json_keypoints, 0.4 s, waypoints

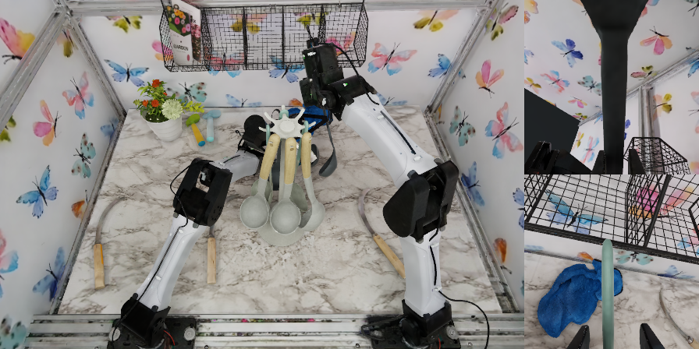R 559 -115 283, 83 -10 -54, 5 -96 26, 37. L 497 -126 213, 7 -96 28, 70 -15 -70, 13. Camera -106 31 835, 56 1 -83, 0 -100 -2
{"right": {"points": [458.9, -103.2, 348.4, 557.4, -87.6, 275.8, 560.5, -142.5, 290.4]}, "left": {"points": [488.4, -10.6, 179.2, 508.3, -128.0, 201.1, 485.4, -123.1, 224.0]}}

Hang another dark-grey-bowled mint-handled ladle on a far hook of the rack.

{"right": {"points": [467.0, -102.2, 333.3, 563.5, -89.2, 258.1, 566.4, -140.9, 272.1]}, "left": {"points": [488.7, -10.6, 180.4, 504.2, -127.2, 206.1, 490.3, -124.3, 220.2]}}
